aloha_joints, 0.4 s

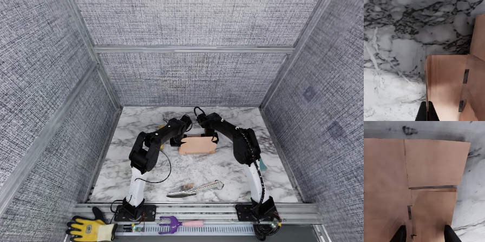R joints 29 134 111 -72 5 26, 381 -110 19, -5 -13 -99, 5 -99 13, 41. L joints -31 122 94 -57 -4 -33, 370 92 35, 12 1 -99, 4 -100 -1, 2. Camera -124 72 881, 64 0 -77, 0 -100 0
[-0.545, 2.133, 1.647, -0.996, -0.073, -0.584, 0.02, 0.501, 2.342, 1.940, -1.264, 0.087, 0.454, 0.44]

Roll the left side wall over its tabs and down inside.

[-0.545, 2.133, 1.647, -0.996, -0.073, -0.584, 0.00, 0.506, 2.374, 1.963, -1.283, 0.115, 0.471, 0.53]
